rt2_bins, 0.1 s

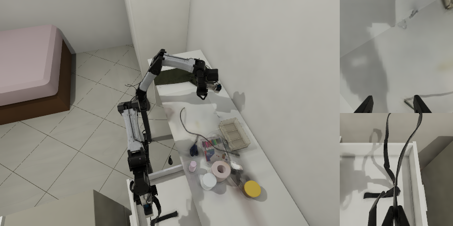R 48 -564 174, 10 -71 -70, -98 -17 3, 7. L 436 79 145, 23 -5 -97, -33 -94 -3, 50. Camera 133 -652 1061, 6 56 -83, 99 -10 0

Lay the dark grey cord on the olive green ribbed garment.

0 128 130 120 133 129 128 255 128 120 127 128 128 124 121
